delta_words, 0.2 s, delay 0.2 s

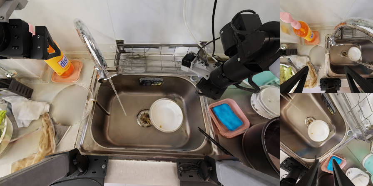R 210 380 198, -7 98 17, 66 -8 75, 33. L -264 230 232, 3 88 47, 100 -2 -2, 92. Camera 750, -1 90 44, 100 1 0

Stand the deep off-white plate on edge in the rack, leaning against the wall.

R left 16 down 64 near 10 tipnear 6 ccw 22 tipright 7 close 1
